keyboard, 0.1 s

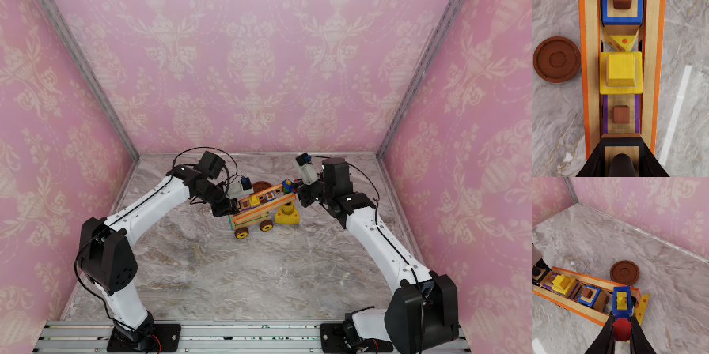R 89 630 496, -53 53 66, 79 2 62, 14. L -112 714 464, 47 87 16, 31 0 -95, 31. Camera 872, -1 77 64, 100 1 0

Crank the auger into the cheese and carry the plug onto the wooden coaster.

R> x14 L> x6
